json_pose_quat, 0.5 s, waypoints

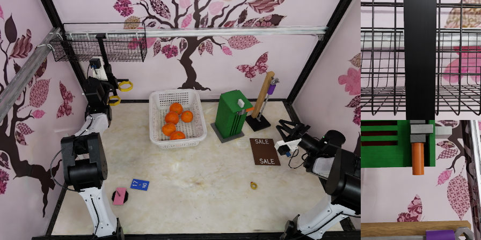R 395 -340 208, 77 63 1, -1 1 100, 34. L 598 372 358, 98 -2 20, -2 -100 0, 16. Camera -139 77 873, 65 -1 -76, -2 -100 -1
{"right": {"position": [0.395, -0.340, 0.208], "rotation": [0.308, 0.298, 0.639, 0.639], "gripper": 0.034}, "left": {"position": [0.598, 0.372, 0.358], "rotation": [0.005, 0.634, -0.007, 0.773], "gripper": 0.016}}

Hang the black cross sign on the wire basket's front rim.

{"right": {"rotation": [0.307, 0.297, 0.641, 0.638]}, "left": {"position": [0.598, 0.370, 0.336], "rotation": [0.006, 0.641, -0.004, 0.767], "gripper": 0.000}}
